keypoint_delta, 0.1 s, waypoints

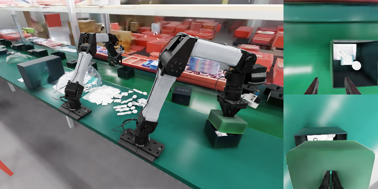R 352 414 496, 3 99 -17, 8 -17 -98, 5. L -198 446 1249, 29 92 28, 80 -8 -59, 45. Camera 545, -1 52 86, 100 1 0

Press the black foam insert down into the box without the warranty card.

R500510507497501510498498492 L500500499503499498496499504
